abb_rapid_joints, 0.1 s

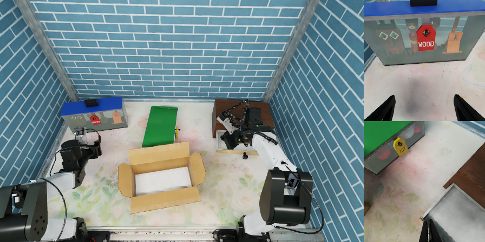R joints -4 87 65 -37 -29 -35, 376 -251 150, 48 44 -76, 64 -77 -4, 0. L joints 7 79 24 31 0 0, 378 348 105, 90 10 -41, 11 -99 0, 75. Camera -132 -48 875, 64 -2 -77, -1 -100 2
T_ROB_R: MoveAbsJ [-3.9,86.6,65.0,-37.1,-28.6,-35.4], vmax, fine, tool0;
T_ROB_R: g_MoveTo 0.0;
T_ROB_L: MoveAbsJ [6.8,78.9,23.8,31.2,-0.1,0.4], vmax, fine, tool0;
T_ROB_L: g_MoveTo 75.4;

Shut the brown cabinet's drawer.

T_ROB_R: MoveAbsJ [-7.6,79.9,57.0,-28.2,-25.4,-29.9], vmax, fine, tool0;
T_ROB_L: g_MoveTo 75.6;
